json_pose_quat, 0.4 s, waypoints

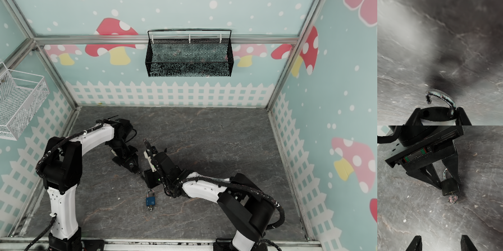R 265 64 104, 37 69 -63, 60 -69 -40, 38. L 330 147 34, -24 -29 -93, 78 -63 -1, 31. Camera -104 -107 893, 62 0 -78, 1 -100 1
{"right": {"position": [0.265, 0.064, 0.104], "rotation": [0.313, -0.869, -0.240, -0.298], "gripper": 0.038}, "left": {"position": [0.330, 0.147, 0.034], "rotation": [0.079, 0.885, 0.424, -0.176], "gripper": 0.031}}

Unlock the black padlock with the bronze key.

{"right": {"position": [0.256, 0.052, 0.111], "rotation": [0.240, -0.856, -0.315, -0.333], "gripper": 0.040}, "left": {"position": [0.347, 0.153, 0.022], "rotation": [0.078, 0.891, 0.411, -0.175], "gripper": 0.026}}
